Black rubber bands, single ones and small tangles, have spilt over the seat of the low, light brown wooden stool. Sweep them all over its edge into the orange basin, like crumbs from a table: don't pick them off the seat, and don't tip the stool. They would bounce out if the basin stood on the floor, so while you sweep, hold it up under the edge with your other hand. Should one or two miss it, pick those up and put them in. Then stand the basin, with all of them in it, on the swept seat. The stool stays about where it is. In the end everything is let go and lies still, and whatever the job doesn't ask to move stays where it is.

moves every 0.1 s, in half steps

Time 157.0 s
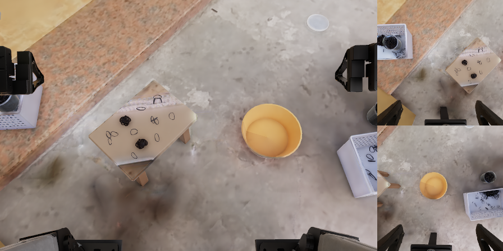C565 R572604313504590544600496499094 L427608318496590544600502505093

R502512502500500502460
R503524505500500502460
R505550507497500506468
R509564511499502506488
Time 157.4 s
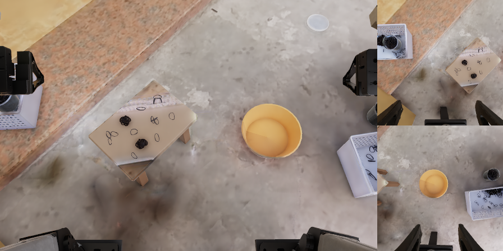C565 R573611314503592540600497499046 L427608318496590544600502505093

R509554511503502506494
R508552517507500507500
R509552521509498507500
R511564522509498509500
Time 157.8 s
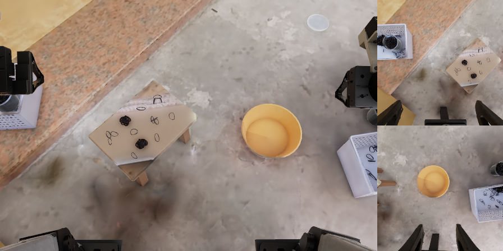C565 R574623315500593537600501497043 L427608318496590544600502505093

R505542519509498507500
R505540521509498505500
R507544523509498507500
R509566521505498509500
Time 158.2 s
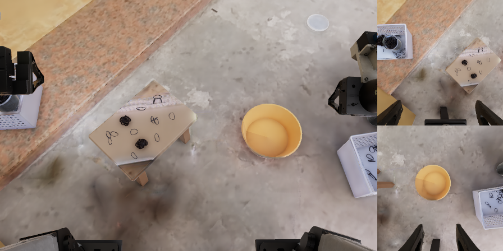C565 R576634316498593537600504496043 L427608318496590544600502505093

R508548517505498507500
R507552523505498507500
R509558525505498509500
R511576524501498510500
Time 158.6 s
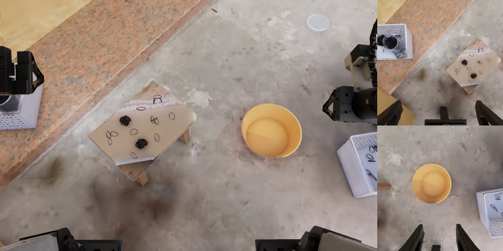C565 R577644318495593536600507495043 L427608318496590544600502505093

R507556519501498508500
R507554521503498506500
R507556523505498507500
R511578522503498510500
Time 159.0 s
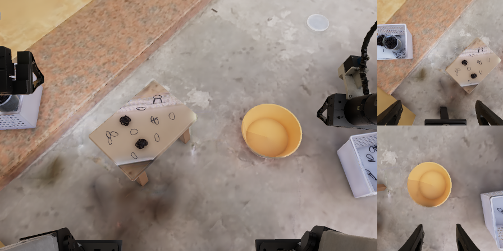C565 R579655320492594534599510494043 L427608318496590544600502505093

R508560517501498508500
R507556519503498508500
R507556523507498509500
R509576521503498510500
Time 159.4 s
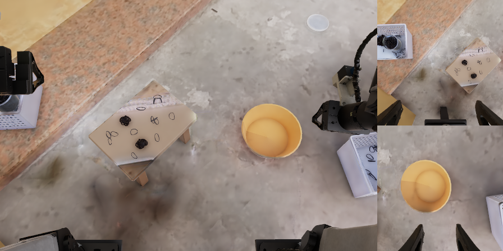C565 R580666322489594533599514493043 L427608318496590544600502505093

R506560515501498510500
R507556519503498508500
R509558523505498509500
R509574519503498510500
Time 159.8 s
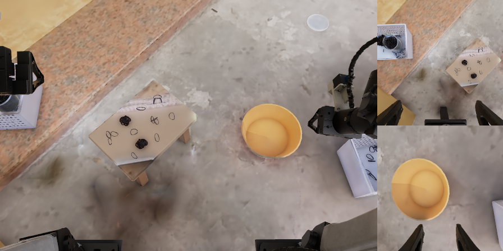C565 R582677324486594532598517492043 L427608318496590544600502505093

R505562511501498510500
R502550512503498508500
R504538517505498507500
R504540515503498506500
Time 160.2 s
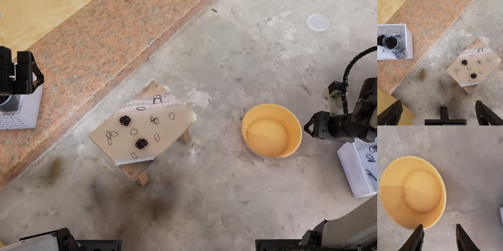C565 R583686325484594531598520491043 L427608318496590544600502505093

R503538508501498508500
R501530506501498508500
R501522506501498506500
R499514506501498506500
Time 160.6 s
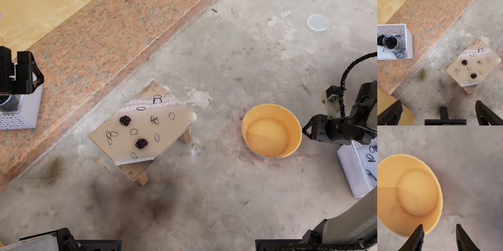C565 R584691326483594530597521490043 L427608318496590544600502505093

R499512506501498506500
R499514506501498506500
R499516506501498506500
R501516506501498506500
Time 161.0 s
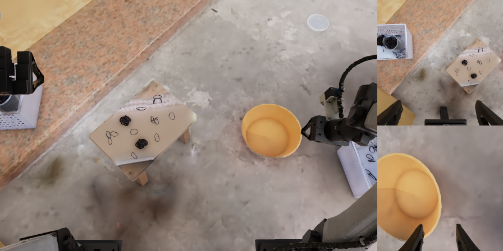C565 R584693326482594530597522490043 L427608318496590544600502505093

R501510506501498506500
R499506506
R499500506
R499498506
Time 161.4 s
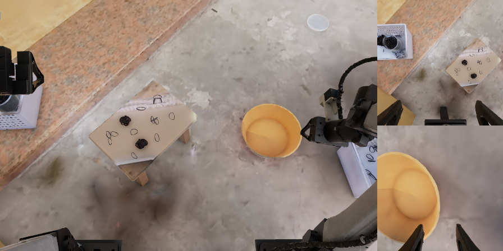C565 R584694326482594530597522490043 L427608318496590544600502505093

R499498506
R499498506
R497498504
hold
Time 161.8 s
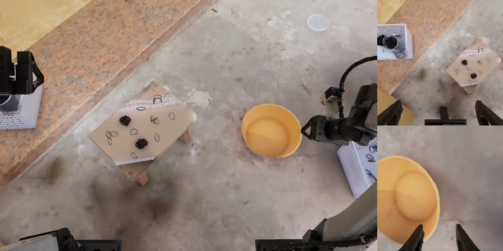C565 R584694327480593531597524491043 L427608318496590544600502505093

R497502495
R499502496
hold
hold
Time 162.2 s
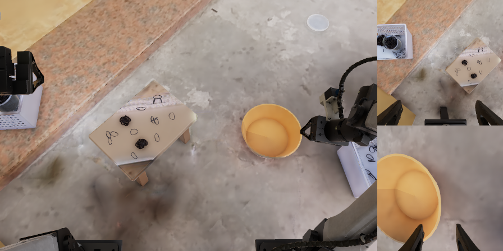C565 R584694327479593530597525491043 L427608318496590544600502505093

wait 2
R497510506
R497520510
R492540517
R489546523
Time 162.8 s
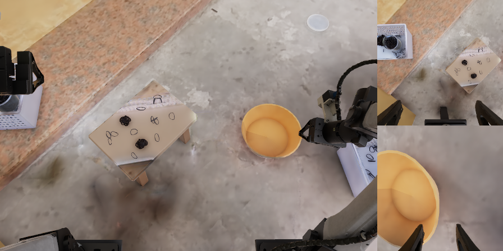C565 R584698327478593529596525491043 L427608318496590544600502505093

R491538525
R490530529506500497500
R494522529507502495500
R494522527507502495500
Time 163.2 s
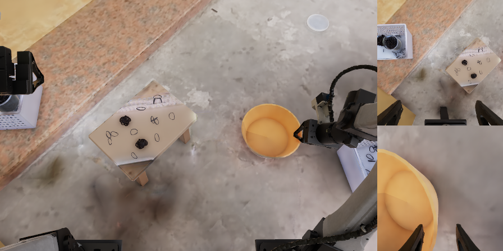C565 R582704329478593529596526491043 L427608318496590544600502505093

R493520523505502497500
R495516520
R496514518
R496514516
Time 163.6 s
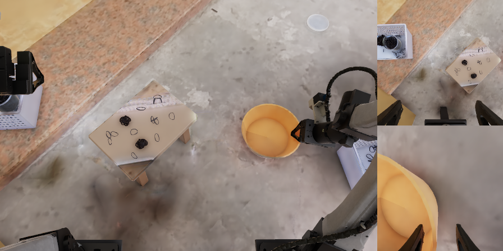C565 R582707330478593530596526491043 L427608318496590544600502505093

R494516515
R492518513
R494512511
R497506510
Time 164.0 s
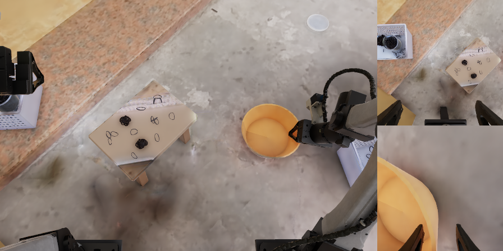C565 R581709331478593530596526491043 L427608318496590544600502505093

R499502508
R499502508
R497502506
R497502506
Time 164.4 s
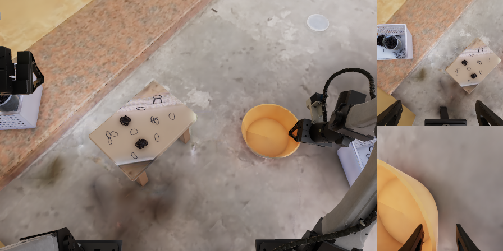C565 R581709332478593531596526491043 L427608318496590544600502505093

R499502504
hold
hold
hold
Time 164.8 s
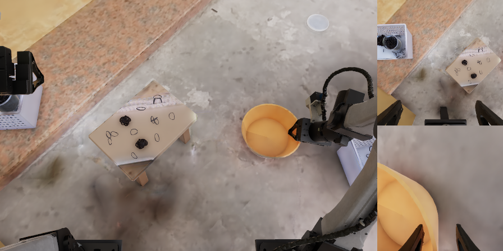C565 R581709333479593531597524491043 L427608318496590544600502505093

hold
R498502498
hold
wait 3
R498500498500500500460 L500500500500500500460
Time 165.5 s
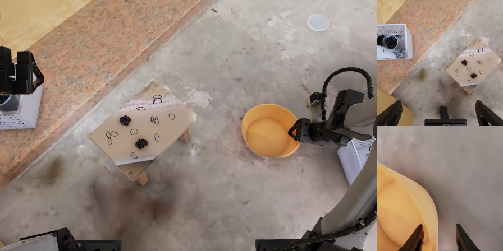C565 R581709332480593531597524491032 L427608318496590544600502505084

R498500498500500500460 L500500500500500500460
R498500498500500500480 L500500500500500500460
R503502496 L500500500500500500460
R503504496 L500500500500500500460
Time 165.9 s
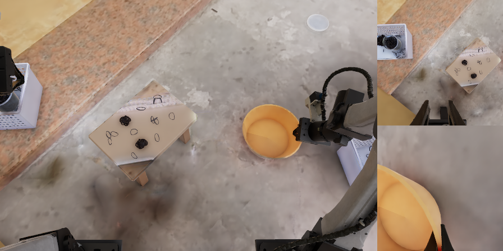C565 R580709333478592531596526491004 L427608318496590544600502505016

R503504496 L500500500500500500475
R505504497 L500500500500500500492
R505504497
R505504497
R505504497
R505504497
R505504497
R505504497
R505504497
R505504497 L506512503504506499500
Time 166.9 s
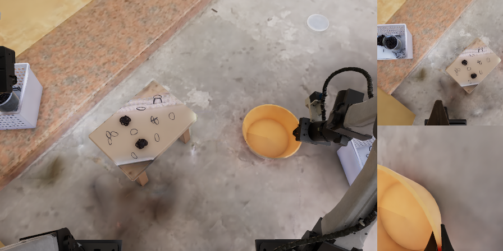C565 R580709333478592531596526491004 L427608318496590544600502505000

R505504497 L511524508509510495500
R497494492 L522546515517522492500
R492484485 L529552526530532488500
R476462472 L534554535538538487500
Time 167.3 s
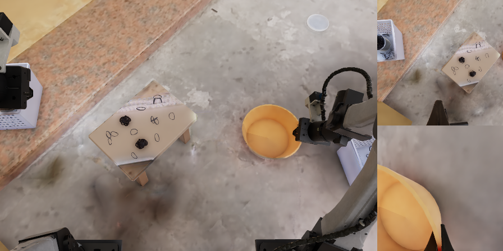C565 R580709332479593531596525491004 L430619316504589545600497497000

R463440461 L536550545544542486500
R470442472 L528522544540534491500
R467442477 L528518546542534490500
R460454468504506501497 L530520546544536490500
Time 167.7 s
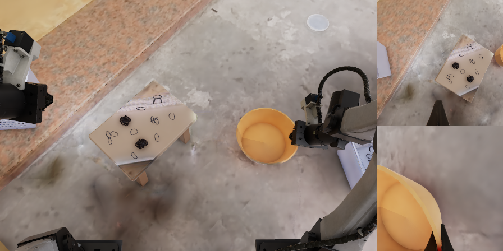C565 R574702326480593529597524491004 L434629319518582554598491481000

R461466462502506500497 L525520536538530491500
R454470465504508501497 L526518534536530491500
R453472471506510499497 L525510536537528493500
R443472462508512499497 L528518534536530491500
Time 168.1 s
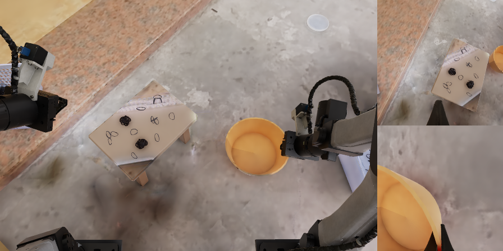C565 R565700317480594527597523489004 L437637322529575560594489468000

R459474476508510499497 L523508527529524494500
R462474481510512499497 L520508529531524492500
R460474482512514500497 L520516529531526492500
R444476466510514499497 L525532526530528490500
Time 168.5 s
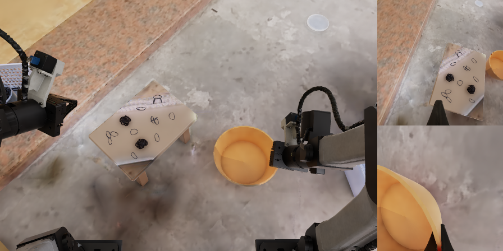C565 R556699309482595527597522487004 L440642323538567563590489458000

R457478478510512501497 L521520523525524491500
R460478480510514501497 L521516525529526492500
R456478480512516502497 L521516527531526492500
R444476468510516499497 L525528526532528490500
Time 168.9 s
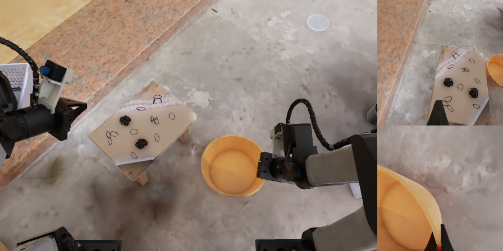C565 R547698301483595527597522486004 L443648325548561564584489448000

R457478478510514501497 L521520521525524491500
R460480482510520501497 L521514523529524492500
R457482476510520501497 L521514525532526490500
R444480464510518501497 L525528522532530488500
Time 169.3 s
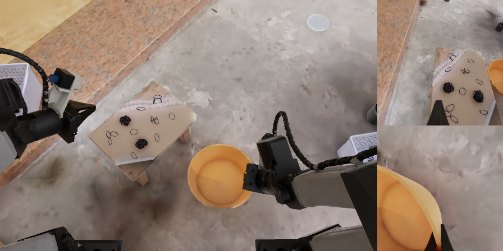C565 R538697293484595528597521485004 L446655327557553563578490439000

R461480478510520503497 L520520517527524492500
R465482479508524503497 L518510515529524492500
R461486473506526501497 L518504517534526490500
R447486456506522501497 L520514515532530488500
